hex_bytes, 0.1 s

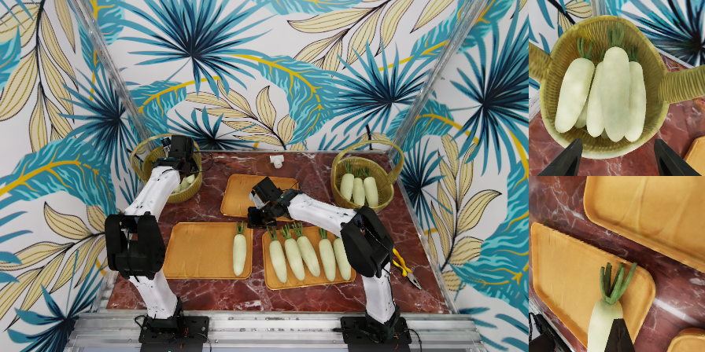R -48 815 413, -56 83 5, 81 54 23, 0. L -309 713 586, -34 74 58, 84 -3 53, 65. Camera 889, 0 79 62, 100 -1 0

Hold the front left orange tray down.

7DA83F85C7E27E581BFFF7977C389B80D8547FD4EE
